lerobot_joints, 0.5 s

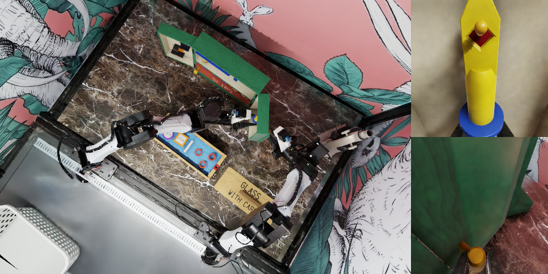R joints -11 119 87 -38 -68 -69, 456 -240 137, 31 87 -38, 94 -34 -1, 16. L joints -39 141 93 42 22 4, 472 -166 119, 47 -88 -9, -88 -47 0, 27. Camera 203 -116 1229, 10 7 -99, 53 -85 0
{"right_j1.pos": -11.3, "right_j2.pos": 118.8, "right_j3.pos": 86.6, "right_j4.pos": -38.5, "right_j5.pos": -67.6, "right_j6.pos": -68.7, "right_grip.pos": 17, "left_j1.pos": -38.8, "left_j2.pos": 141.2, "left_j3.pos": 93.2, "left_j4.pos": 42.4, "left_j5.pos": 22.2, "left_j6.pos": 3.5, "left_grip.pos": 30}

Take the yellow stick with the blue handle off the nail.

{"right_j1.pos": -11.3, "right_j2.pos": 118.8, "right_j3.pos": 86.6, "right_j4.pos": -38.5, "right_j5.pos": -67.6, "right_j6.pos": -68.7, "right_grip.pos": 13, "left_j1.pos": -38.9, "left_j2.pos": 141.3, "left_j3.pos": 93.3, "left_j4.pos": 42.4, "left_j5.pos": 21.8, "left_j6.pos": 3.5, "left_grip.pos": 2}
